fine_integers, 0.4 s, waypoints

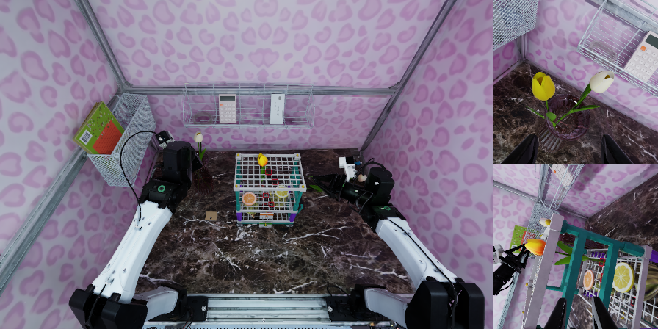R 345 -177 279, 56 81 -18, 21 -35 -91, 21. L 397 276 355, 89 21 -41, 35 -89 29, 53. Camera -81 59 886, 63 1 -77, 0 -100 -1
34515,-17658,27888,-17947,1994,-7165,2147,39679,27624,35483,24977,7222,16754,5342

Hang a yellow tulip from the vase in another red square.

34531,-17665,27916,-17946,1994,-7167,2158,40798,30664,33124,24668,9170,16820,5420
